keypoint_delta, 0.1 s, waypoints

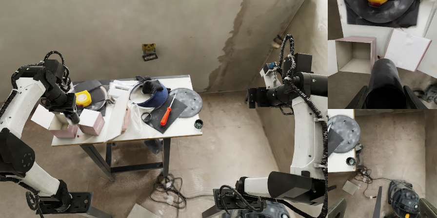R 360 554 419, -3 88 48, 100 1 4, 94. L -395 669 448, -4 99 14, 100 3 6, 46. Camera 863, 1 83 56, 100 -1 0

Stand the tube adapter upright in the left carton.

R500500500 L456487491494497513516501513
